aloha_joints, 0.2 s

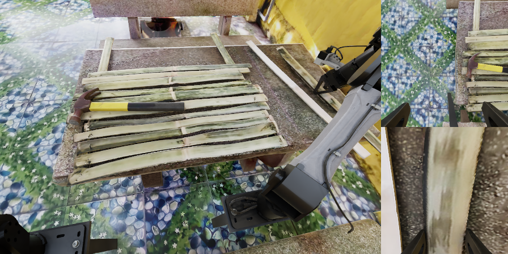R joints -52 146 133 -72 -12 -66, 347 -640 23, 22 7 -97, 24 -97 -1, 50. L joints 13 77 98 -83 7 11, 279 307 299, 47 0 -88, 1 -100 0, 92. Camera -26 -19 458, 52 -17 -84, -18 -98 9
[0.224, 1.341, 1.714, -1.450, 0.118, 0.192, 1.00, -0.902, 2.545, 2.323, -1.254, -0.208, -1.147, 0.54]

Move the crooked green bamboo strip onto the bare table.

[0.224, 1.341, 1.714, -1.450, 0.118, 0.192, 1.00, -0.912, 2.540, 2.281, -1.213, -0.235, -1.173, 0.08]
